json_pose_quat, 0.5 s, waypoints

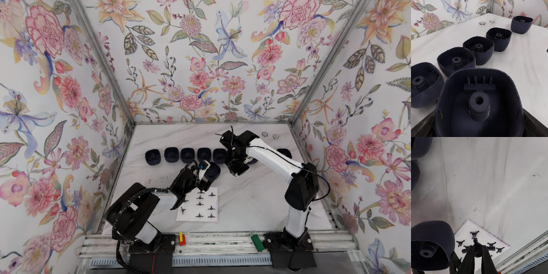R 274 -69 153, -2 5 -100, -82 -58 -1, 10. L 298 53 105, 63 -69 -36, -73 -68 1, 83. Camera -126 75 910, 64 -1 -77, -2 -100 0
{"right": {"position": [0.274, -0.069, 0.153], "rotation": [0.015, -0.887, 0.460, 0.021], "gripper": 0.010}, "left": {"position": [0.298, 0.053, 0.105], "rotation": [0.229, 0.758, -0.330, 0.515], "gripper": 0.083}}

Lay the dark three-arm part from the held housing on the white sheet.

{"right": {"position": [0.211, 0.014, 0.059], "rotation": [0.003, -0.992, 0.127, -0.010], "gripper": 0.000}, "left": {"position": [0.310, 0.138, 0.060], "rotation": [0.237, 0.753, -0.343, 0.509], "gripper": 0.072}}
